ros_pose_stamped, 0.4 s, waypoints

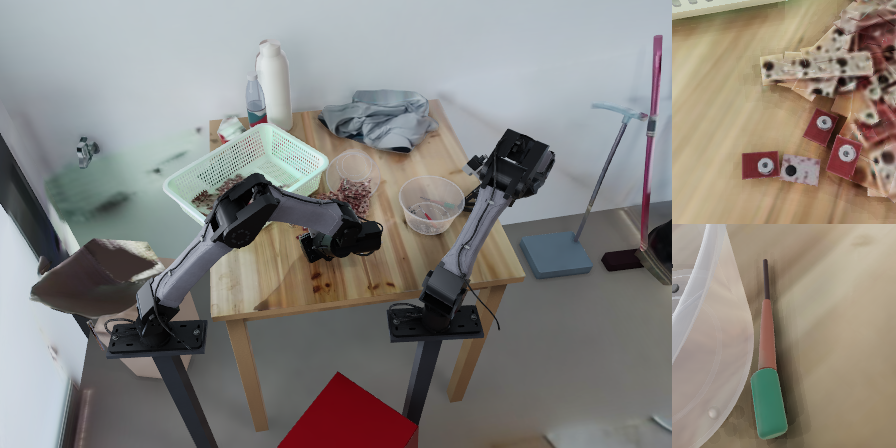R 360 -458 23, 28 73 -62, 78 -55 -29, 30. L 255 -36 21, 66 37 -66, 50 -87 1, 38. Camera -654 -44 1064, 68 -4 -73, -6 -100 0
right_pose: {position: {x: 0.3597, y: -0.4583, z: 0.0231}, orientation: {x: -0.825, y: -0.360, z: -0.306, w: 0.309}}
right_gripper: {position: 0.0305}
left_pose: {position: {x: 0.2551, y: -0.0363, z: 0.0208}, orientation: {x: -0.879, y: -0.237, z: -0.401, w: 0.103}}
left_gripper: {position: 0.0379}

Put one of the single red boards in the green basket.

right_pose: {position: {x: 0.3638, y: -0.4566, z: 0.0391}, orientation: {x: -0.817, y: -0.361, z: -0.328, w: 0.307}}
right_gripper: {position: 0.0308}
left_pose: {position: {x: 0.2515, y: -0.0301, z: 0.0428}, orientation: {x: -0.866, y: -0.233, z: -0.427, w: 0.117}}
left_gripper: {position: 0.0380}
